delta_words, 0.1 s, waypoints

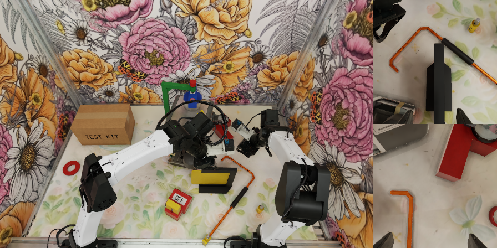R 245 756 513, -29 85 44, 67 -15 73, 74. L 97 681 382, 57 82 1, -3 3 -100, 45. Camera 883, 0 77 64, 100 1 0

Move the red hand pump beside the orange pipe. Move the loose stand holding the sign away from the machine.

R left 11 down 22 away 45 tipaway 1 cw 7 tipleft 2 open 1 L left 6 down 13 near 7 tipnear 2 ccw 1 tipleft 6 open 1
